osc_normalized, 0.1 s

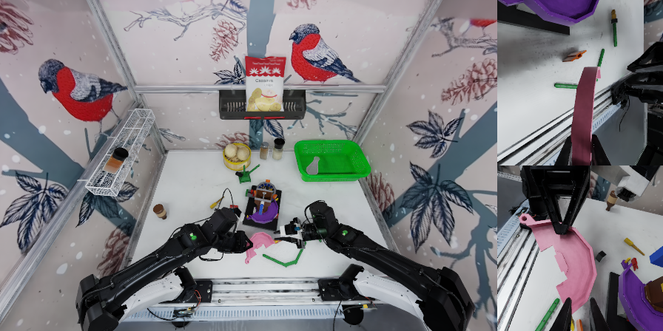R 152 -42 165, 5 90 -42, 98 4 22, 17. L 119 69 167, 11 -67 -74, -18 -74 65, 16. Camera -127 74 901, 65 -1 -76, -1 -100 1

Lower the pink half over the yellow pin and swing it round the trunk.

[-0.005, -0.002, -0.004, 0.000, 0.000, 0.000, 0.66, 0.009, 0.032, 0.017, -0.016, -0.005, -0.013, 1.00]
